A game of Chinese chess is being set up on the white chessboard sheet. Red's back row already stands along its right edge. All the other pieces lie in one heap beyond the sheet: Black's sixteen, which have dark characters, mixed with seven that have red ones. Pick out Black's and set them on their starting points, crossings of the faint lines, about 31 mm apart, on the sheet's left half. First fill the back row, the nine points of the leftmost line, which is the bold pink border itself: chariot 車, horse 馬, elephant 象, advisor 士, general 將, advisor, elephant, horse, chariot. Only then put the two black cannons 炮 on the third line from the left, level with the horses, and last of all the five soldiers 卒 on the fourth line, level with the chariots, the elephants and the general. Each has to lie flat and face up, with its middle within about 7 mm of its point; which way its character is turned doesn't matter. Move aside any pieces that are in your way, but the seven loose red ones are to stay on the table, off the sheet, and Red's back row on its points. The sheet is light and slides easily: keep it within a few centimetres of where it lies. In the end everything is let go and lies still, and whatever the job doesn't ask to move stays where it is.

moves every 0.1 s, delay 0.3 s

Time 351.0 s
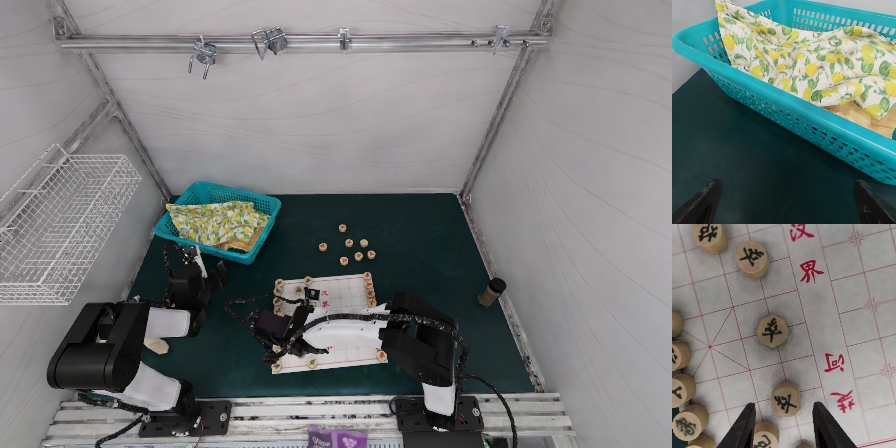C550 R483712327501590543599506484040 L401704375477542588597499526094

R527474518499488499534
R530480517499487499514
R530485517499485498507
R532487519499485499500
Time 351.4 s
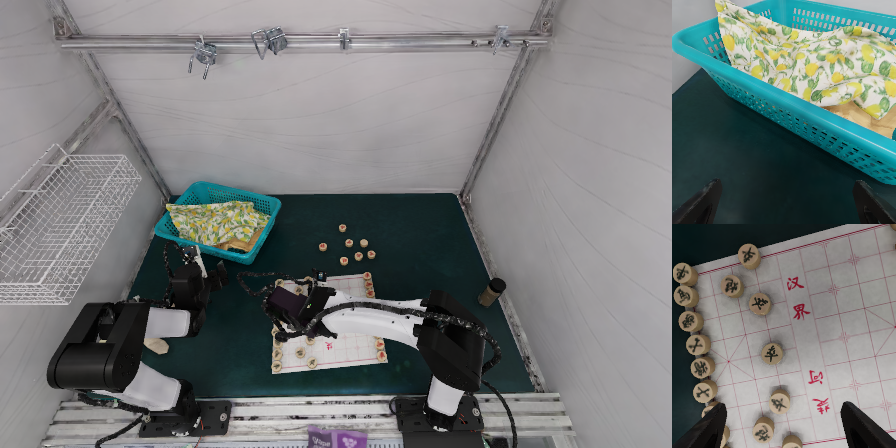C550 R488700334497590544599509488082 L401704375477542588597499526094

R530487521499484500500
R529487521500483500500
R527487522500483501500
R526488522501482501500
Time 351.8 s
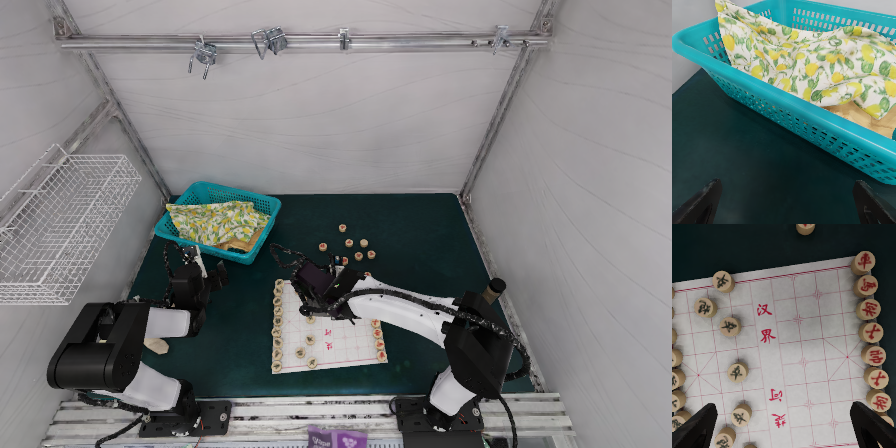C550 R501697341498591542600504497092 L401704375477542588597499526094

R525489523501482502500
R524490523502482502500
R524490524502481502500
R523490524503481502500
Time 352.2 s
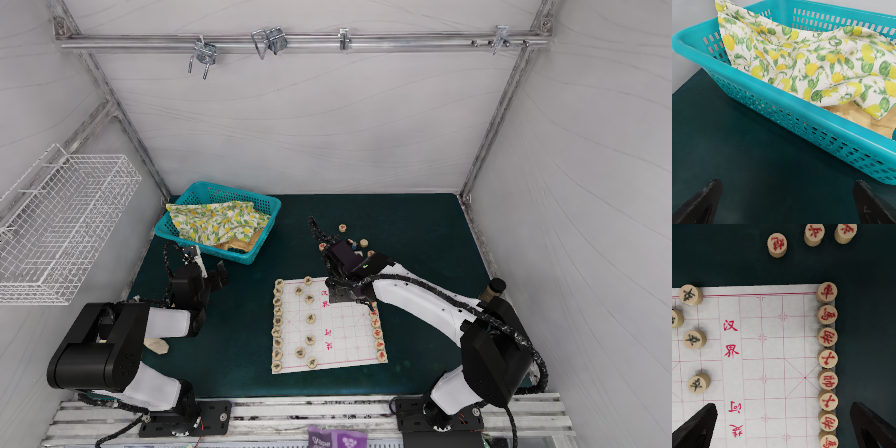C550 R514695349497592538600500507092 L401704375477542588597499526094

R520489523504482503500
R510488518505485504500
R505488518505486504500
R502487518506488504500
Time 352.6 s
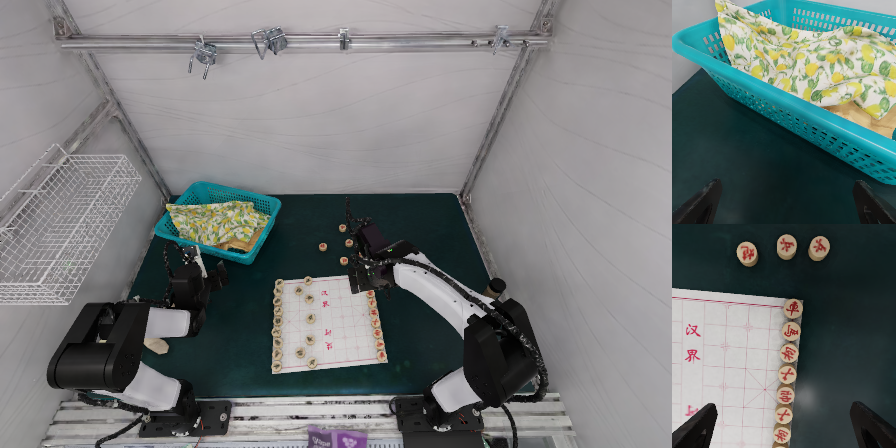C550 R528695357495594534598498519092 L401704375477542588597499526094

R503487520506490504500
R502489518505491504500
R500491516504492504500
R497491514504494504500
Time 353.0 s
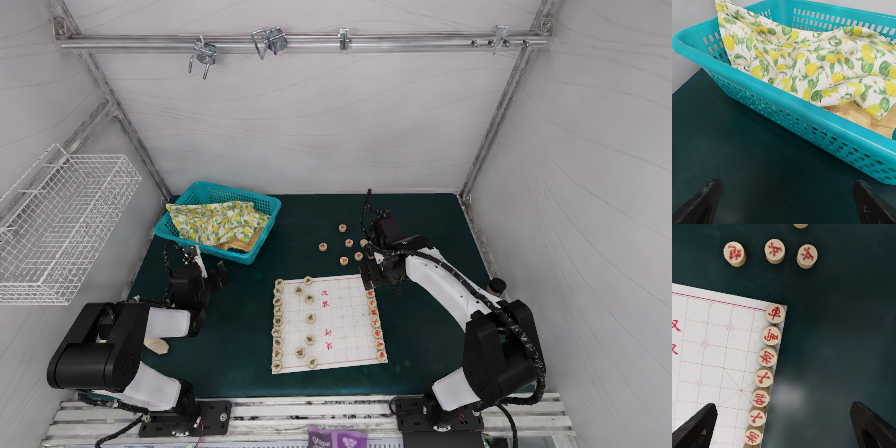C550 R533694359493594534596497527092 L401704375477542588597499526094

R496491513505495504500
R497491512505496504500
R499492512504496504500
R499492513504497504500
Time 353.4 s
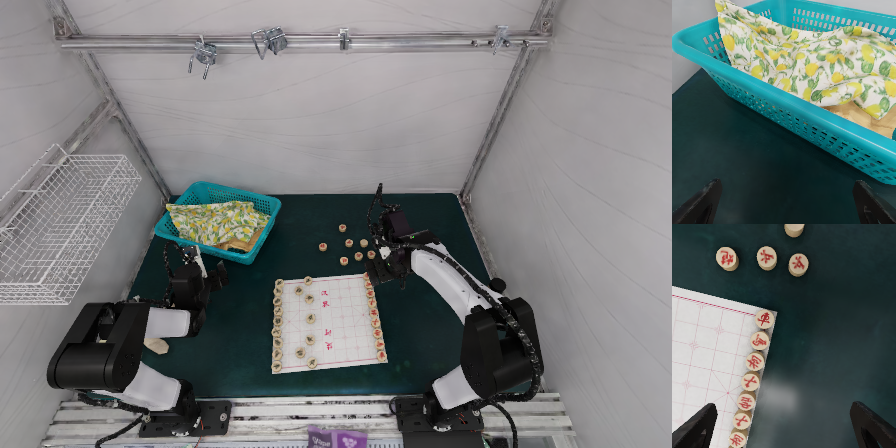C550 R536694362492594534595497532092 L401704375477542588597499526094

R496492512504497505500
R494492510504497505500
R492492508504498504500
R492492508504498504500
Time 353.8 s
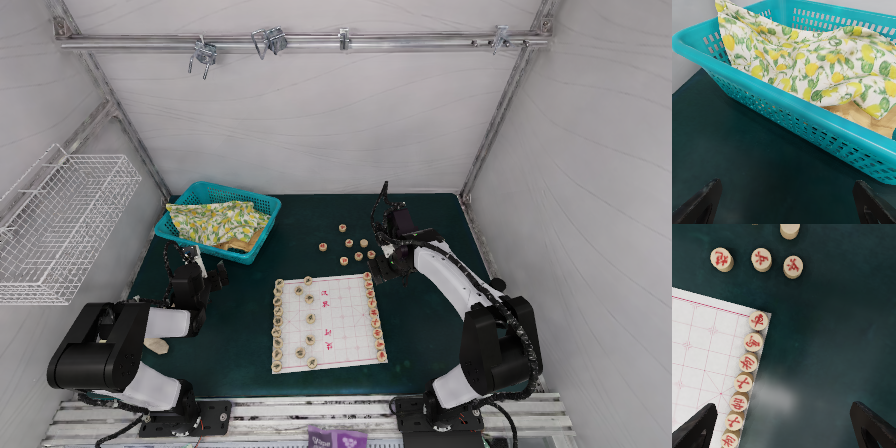C550 R538694363492594533594497533092 L401704375477542588597499526094

R492492508504498504500
R492491508505498504500
R493492508504499504500
R494494506504499503500
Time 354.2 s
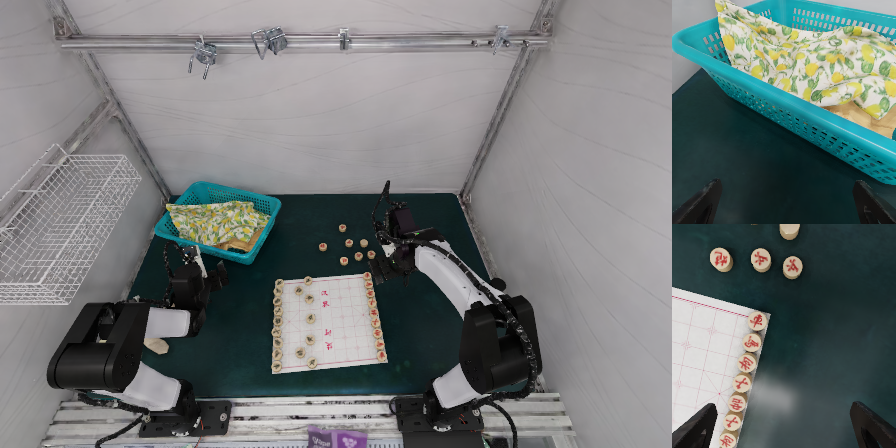C550 R538694364491594533594497534092 L401704375477542588597499526094

R496495505503500502500
R498497503
R499498501
hold
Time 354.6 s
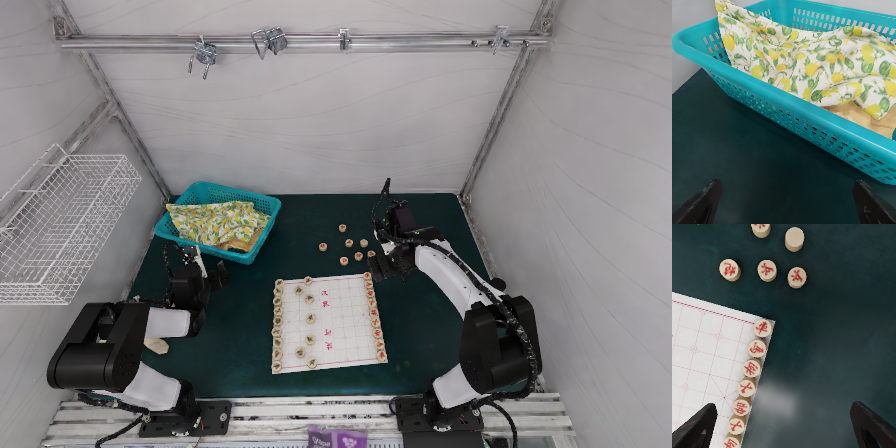C550 R536692365488593535594499535092 L401704375477542588597499526094

hold
hold
hold
hold
